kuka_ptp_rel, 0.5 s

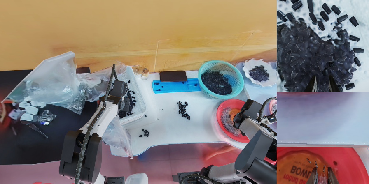R joints -38 96 45 -9 31 42, 230 -520 36, 3 -67 -74, -100 -2 -1, 18. L joints -16 103 67 -33 -4 -10, 386 131 49, 36 -3 -93, -9 -100 0, 21. Camera 48 52 844, 46 -2 -89, -6 -100 -1

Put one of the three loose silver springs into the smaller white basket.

R: PTP_REL {A1 0.51, A2 0.86, A3 -1.20, A4 1.82, A5 0.47, A6 0.71}
R: GRIP(16.8)
L: GRIP(22.3)
